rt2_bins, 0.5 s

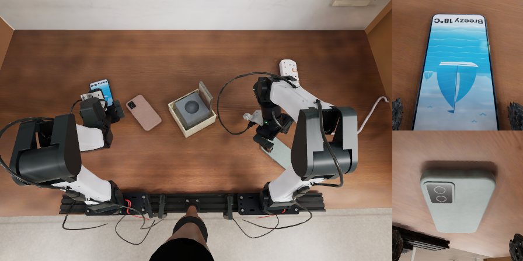R 213 -291 66, -33 -35 -87, 72 -69 0, 90. L 357 346 25, 74 29 -61, 34 -94 -3, 90. Camera -17 -2 806, 34 -1 -94, 0 -100 1

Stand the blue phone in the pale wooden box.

0 128 128 128 128 128 128 0 128 128 120 128 128 128 0
